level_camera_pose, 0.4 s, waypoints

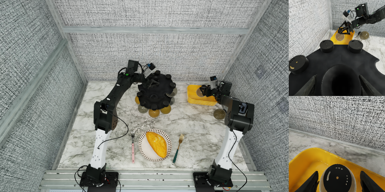R 471 786 730, -29 41 86, 95 0 32, 68. L 74 631 650, 89 38 26, 27 1 -96, 67. Camera 888, 0 77 63, 100 0 0
R618696432471541586595500532068 L519658413589538526527501404067

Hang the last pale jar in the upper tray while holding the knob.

R618696432471542586595500532068 L519660411590539521524498403068
